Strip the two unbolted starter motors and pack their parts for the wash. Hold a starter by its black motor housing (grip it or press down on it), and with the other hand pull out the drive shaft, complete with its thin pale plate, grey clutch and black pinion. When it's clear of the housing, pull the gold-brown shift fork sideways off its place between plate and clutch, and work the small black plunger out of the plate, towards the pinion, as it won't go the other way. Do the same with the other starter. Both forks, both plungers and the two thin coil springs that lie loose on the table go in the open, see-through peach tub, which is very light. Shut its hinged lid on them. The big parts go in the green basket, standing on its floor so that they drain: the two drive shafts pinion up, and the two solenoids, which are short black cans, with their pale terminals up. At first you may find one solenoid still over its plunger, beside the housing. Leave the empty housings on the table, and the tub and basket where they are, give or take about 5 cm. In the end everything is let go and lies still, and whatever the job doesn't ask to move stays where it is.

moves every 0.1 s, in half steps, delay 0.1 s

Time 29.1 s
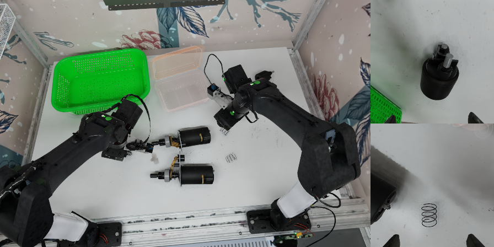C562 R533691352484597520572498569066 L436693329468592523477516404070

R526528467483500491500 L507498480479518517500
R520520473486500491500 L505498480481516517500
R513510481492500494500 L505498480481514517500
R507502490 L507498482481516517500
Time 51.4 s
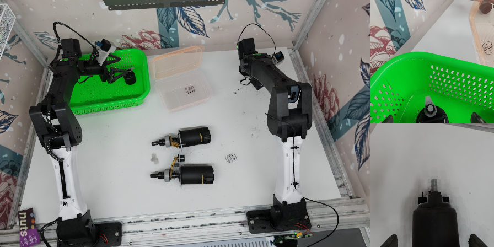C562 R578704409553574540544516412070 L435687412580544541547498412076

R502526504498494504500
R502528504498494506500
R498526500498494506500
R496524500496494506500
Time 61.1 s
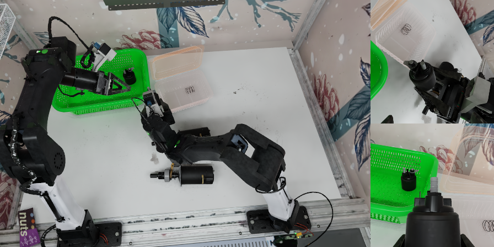C562 R467681364474522594595487530050 L449657363580559513556435448076

R454380497526492538490
R456376497528492540490
R454374499528492540490
R456372499528492542490
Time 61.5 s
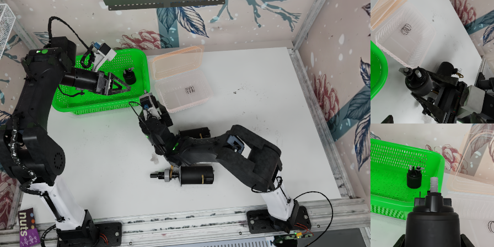C562 R465682362471522593593484533050 L449657363580559512556435448076

R462372502526494542490
R466370504524496541490
R470368504523498543490
R472368506523500543490
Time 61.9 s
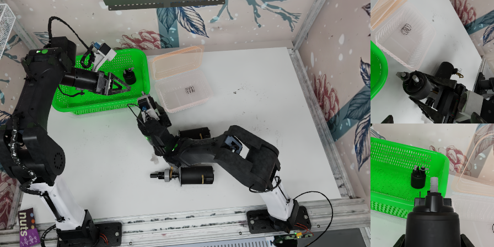C562 R464683362469522593592484535050 L449657363580559512556435448076

R472370506523500543490
R472368504523500543490
R476378505522500541490
R486398503518500535490
R498424502514502527490
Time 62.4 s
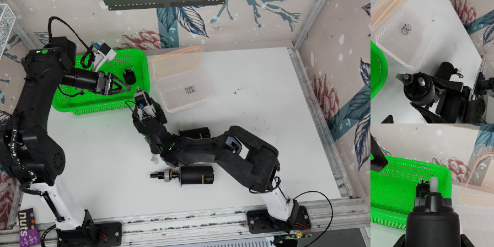C562 R459674362466513593593491535050 L449657363580559512556435448076

R504442502511502519490
R506452502507502514490
R504462502505500510490
R504476500504500506490
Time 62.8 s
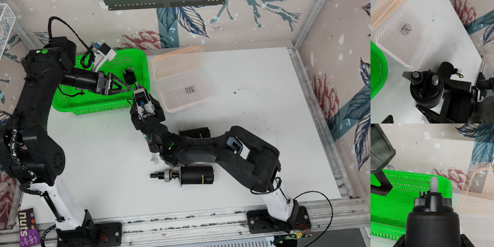C562 R460668362466507594594496534050 L449657363580559512556435448076

R502492500
R500508502
R500514502
R498514500
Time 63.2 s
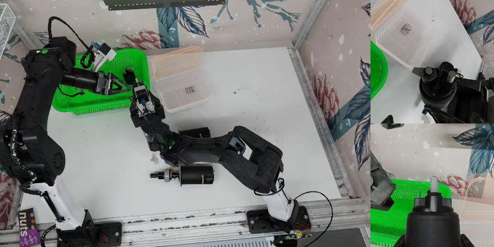C562 R460665363466504594594499534050 L449657363580559512556435448076

R500514500
R500514502
R500514500
R498514500
R498514500
R498514500
R498512500
R498510500
R500508500
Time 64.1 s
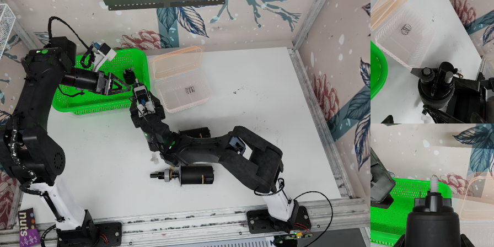C562 R460666362466505594594498534050 L449657363580559512556435448076

R500508500
R500506500
R500506500 L514506507
R500506500 L527510514498498498500
R500506500 L541518514
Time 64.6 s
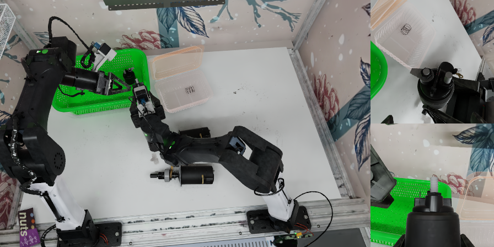C562 R460666362466505594594498534050 L451657363580559512556435449076

R500506500 L543522513
R500506500 L537520512
R500506500 L521508513506496498500
R500506500 L515500513508494500500
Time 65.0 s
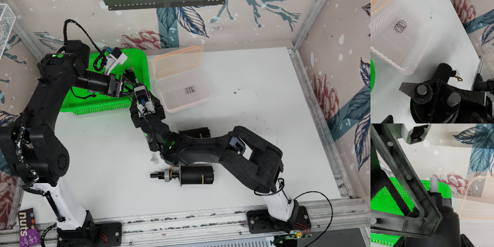C562 R460666362466505594594498534050 L457663363581558509555432451076

R500506500 L513496511510496501500
R500506500 L516490507510498501500
R500506500 L516484505512498501500
R500506500 L512482505512498503500
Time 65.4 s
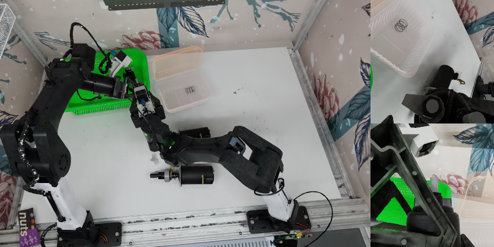C562 R460666362466505594594498534050 L460666364581558509555431452076

R500504500 L512482503512498503500
R500504500 L512482503512498503500
R500504500 L508482502512498503500
R500504500 L504480504512498503500
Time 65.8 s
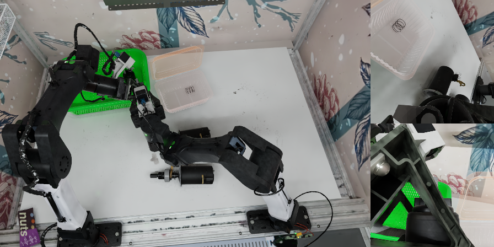C562 R460666362466505594594498534050 L462667363581557509554431453076

R500504500 L500478506512498503500
L498476504512498503500
L498476502512498503500
L498478502510498503500
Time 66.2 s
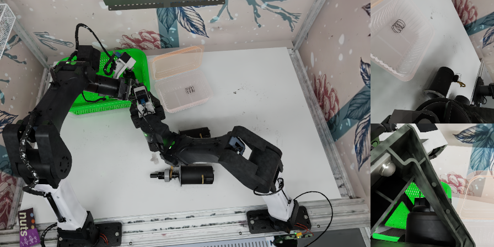C562 R460666363466506594594497534050 L462667363582557510554431452076

L498480504510498505500
L498488504506498504500
L498498504
L500502504
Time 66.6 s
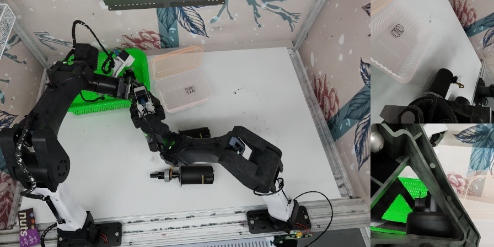C562 R460666363466506594594497534050 L462664363581557512555433450076

hold
hold
hold
hold
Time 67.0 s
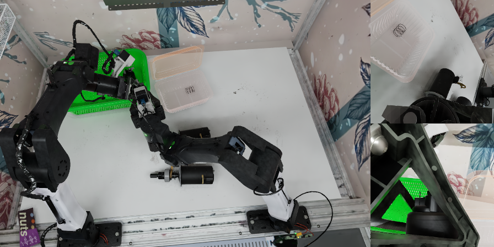C562 R460667362466506594594497534050 L462665363580558513556434450076

hold
L500498502502500500460
L500498502502500498460
L500498502502500498460
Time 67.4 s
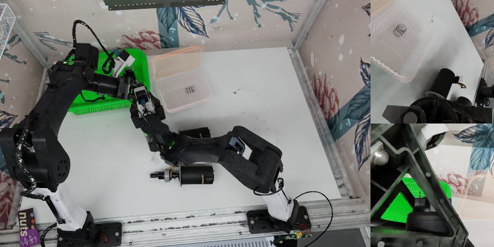C562 R460667362466506594594497534050 L462665364580559513557435450050

L502496500500500498460
L502496500500500498460
L502496500500500498460
L502496500
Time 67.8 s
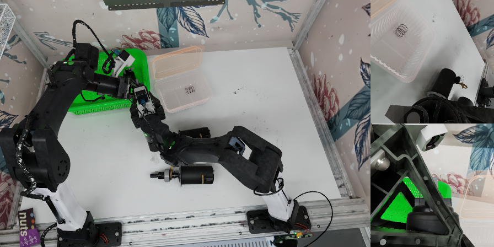C562 R460666363466506594594497534050 L462665364580559513557435450050

hold
L502496498
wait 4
R500506500500500500515 L500494498
R500510500500500500515 L502490498500502498490
R502512494500500500514 L502488498
R505528488496500494500 L502484498
